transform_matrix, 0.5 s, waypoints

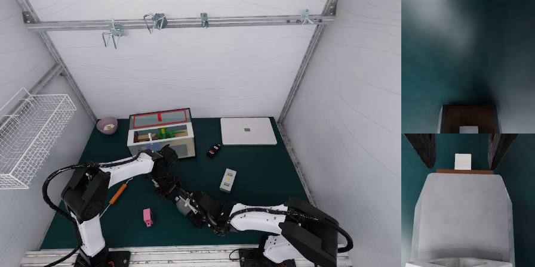R 173 -31 41, 39 50 -77, 79 -62 0, 58. L 229 42 47, -27 -36 -89, 78 -63 2, 42. Camera -129 -75 856, 67 0 -74, -2 -100 -2
right matrix: 0.473 0.788 0.393 0.173 0.608 -0.615 0.502 -0.031 0.637 0.001 -0.771 0.041; gripper: 0.058
left matrix: 0.565 0.780 -0.271 0.229 0.690 -0.626 -0.363 0.042 -0.453 0.018 -0.892 0.047; gripper: 0.042

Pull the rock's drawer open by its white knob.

right gripper: 0.017
left matrix: 0.550 0.783 -0.292 0.228 0.704 -0.622 -0.343 0.041 -0.450 -0.017 -0.893 0.029
